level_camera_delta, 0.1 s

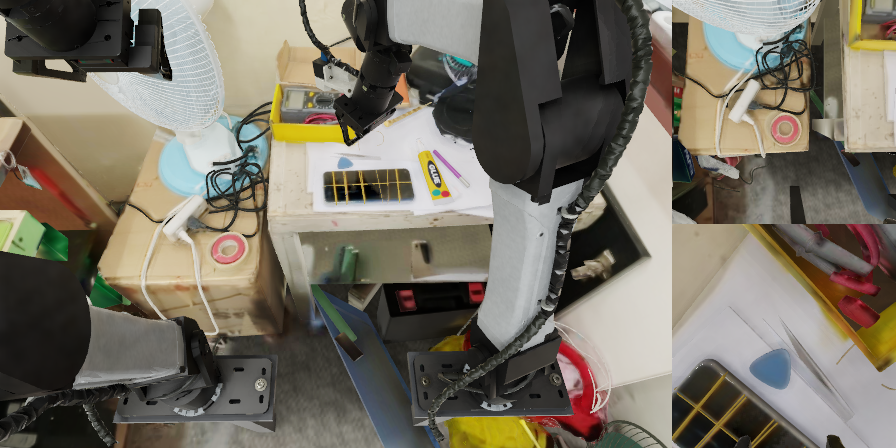R 33 470 480, -20 97 13, 69 4 72, 35. L -238 257 361, -1 89 45, 100 1 1, 93. Camera 550, 0 85 53, 100 1 0

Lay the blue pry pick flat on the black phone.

R491499501490552490508
